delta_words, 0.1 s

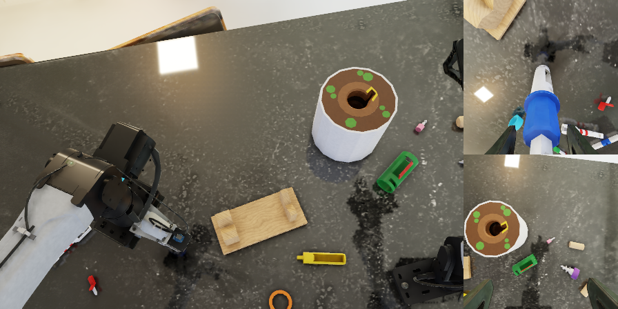R 328 521 358, -11 88 47, 97 -1 24, 92. L -219 692 163, 2 100 1, -47 1 -88, 52. Camera 844, -8 92 38, 100 8 0

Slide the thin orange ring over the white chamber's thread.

R right 0 L right 2 down 6 cw 1 open 1
